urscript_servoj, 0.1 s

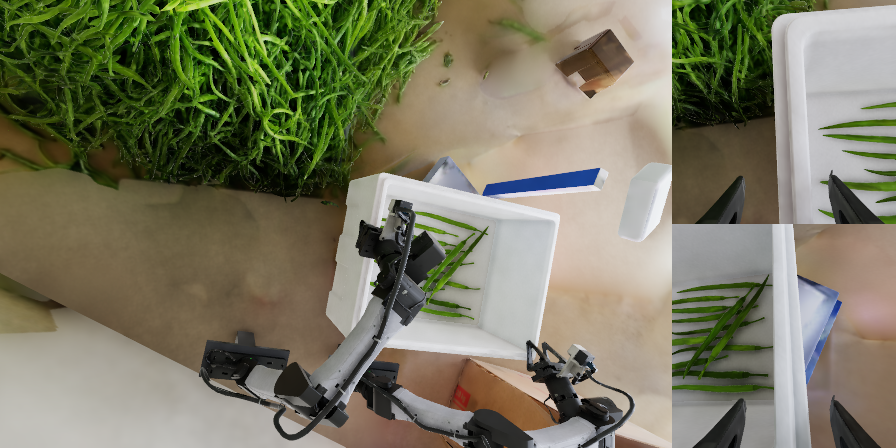R joints -76 125 123 -81 -43 -69, 217 -572 387, 70 7 -71, -2 -99 -12, 57. L joints -30 114 111 -62 -16 -25, 435 -28 386, 49 4 -87, 0 -100 -5, 57. Camera 406 290 1189, 2 -27 -96, 21 -94 27
servoj([-1.3326, 2.1834, 2.1497, -1.4163, -0.7585, -1.2113]) # right
rq_move(95) # right
servoj([-0.5193, 1.9972, 1.9455, -1.0882, -0.2706, -0.4430]) # left
rq_move(96) # left

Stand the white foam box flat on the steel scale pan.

servoj([-1.3424, 2.1296, 2.1749, -1.4114, -0.8162, -1.2516]) # right
rq_move(94) # right
servoj([-0.5286, 1.9449, 1.9876, -1.1077, -0.2911, -0.4711]) # left
rq_move(94) # left
